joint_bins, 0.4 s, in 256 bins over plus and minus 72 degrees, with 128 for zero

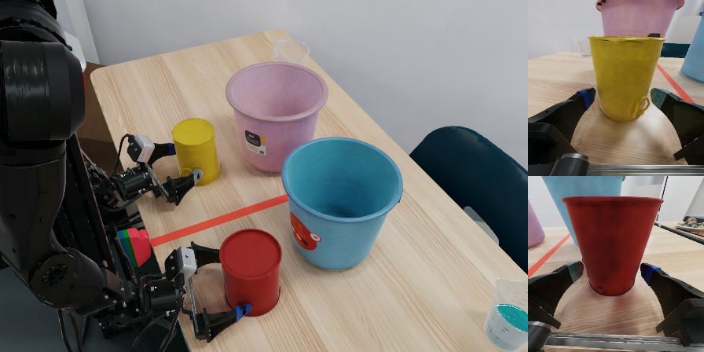R joints -14 7 -24 37 33 -11 71, 203 -182 40, 99 -16 -5, -16 -99 0, 93. L joints 12 -1 22 36 -29 15 -72, 213 140 44, 99 17 -1, 17 -99 1, 89. Camera 54 -620 746, 29 65 -70, 92 -40 0

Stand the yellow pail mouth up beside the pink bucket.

125 131 128 136 125 122 122 240 132 124 131 136 131 134 133 229
